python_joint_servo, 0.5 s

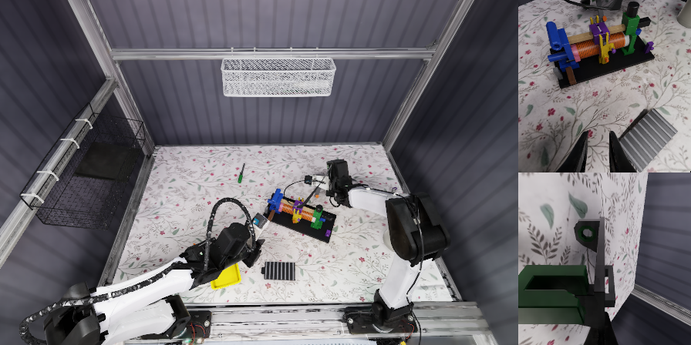R joints 14 106 60 3 23 -75, 478 -251 84, 75 -21 -63, 63 -10 77, 4. L joints -54 59 32 -10 -6 -5, 207 56 134, 55 -56 -61, -72 -70 -1, 21. Camera -123 62 872, 63 -1 -78, -2 -100 0
right.servo_j([0.241, 1.843, 1.052, 0.052, 0.400, -1.316])
right.gripper.move(0.004)
left.servo_j([-0.935, 1.038, 0.555, -0.172, -0.109, -0.081])
left.gripper.move(0.021)

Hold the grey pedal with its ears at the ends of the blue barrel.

right.servo_j([0.241, 1.850, 1.061, 0.080, 0.386, -1.315])
right.gripper.move(0.000)
